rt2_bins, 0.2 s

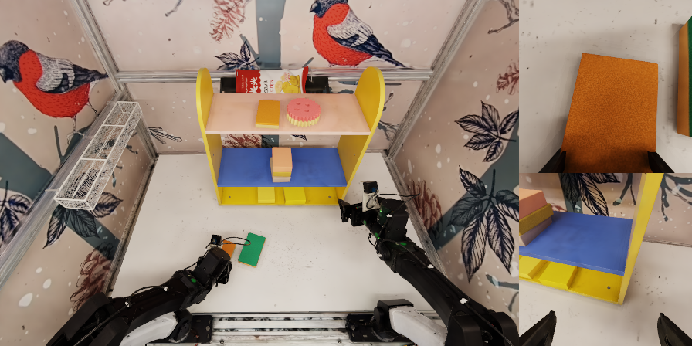R 348 -259 186, 91 19 -38, 21 -98 0, 93. L 201 207 15, 62 -8 -78, -15 -99 -1, 60. Camera -122 57 898, 64 0 -77, 0 -100 -1

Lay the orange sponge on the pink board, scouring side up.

0 128 128 128 128 128 128 1 128 128 128 129 128 129 201
